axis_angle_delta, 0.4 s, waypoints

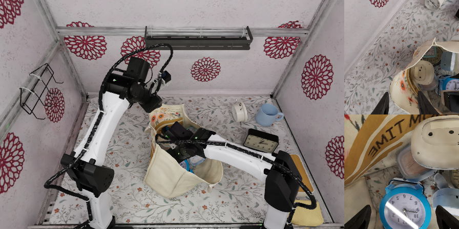R 273 49 135, 28 31 -91, 60 -80 -9, 91. L 410 118 321, 49 -35 -80, -75 -63 -18, 41. Camera -128 62 891, 64 -1 -77, -1 -100 0

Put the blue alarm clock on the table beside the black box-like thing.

right position: 1.4 1.8 -3.8; rotation: 0.59 0.44 -0.68 1.4; gripper: 9.2
left position: 0.0 0.0 0.0; rotation: 0.02 -0.65 0.76 0.1; gripper: 4.1
